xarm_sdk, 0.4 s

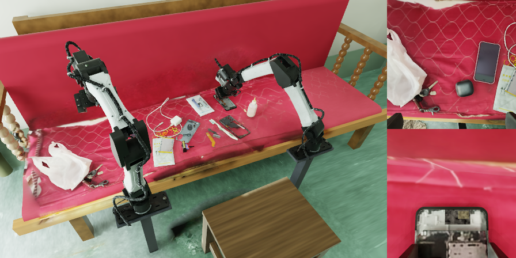R 519 -199 18, 56 3 -83, 8 -100 1, 63. L 276 449 320, 49 2 -87, 2 -100 -2, 94. Camera -549 413 925, 67 -27 -69, -38 -93 0
right.set_servo_cartesian([519.1, -199.1, 18.1, 179.3, -33.9, 4.8])
right.set_gripper_position(571)
left.set_servo_cartesian([276.4, 449.1, 320.2, -178.9, -29.6, 0.5])
left.set_gripper_position(850)

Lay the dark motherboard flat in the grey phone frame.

right.set_servo_cartesian([520.7, -198.6, 20.5, 179.4, -34.1, 4.8])
right.set_gripper_position(201)
left.set_servo_cartesian([276.4, 449.0, 320.3, -178.9, -29.6, 0.5])
